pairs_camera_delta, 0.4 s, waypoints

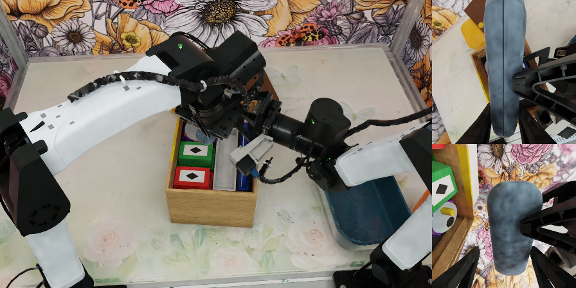R 34 -70 798, -89 -40 21, -7 -34 -94, 80. L -8 -45 760, 5 16 99, 88 45 -12, 38. Camera 813, 0 -61 -79

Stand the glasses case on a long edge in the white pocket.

R: position x=+58 y=-4 z=-18 rotation rx=-18.3 ry=-3.5 rz=+2.7 grip=+1 | L: position x=+1 y=+10 z=+3 rotation rx=-4.2 ry=-1.2 rz=-4.0 grip=-38
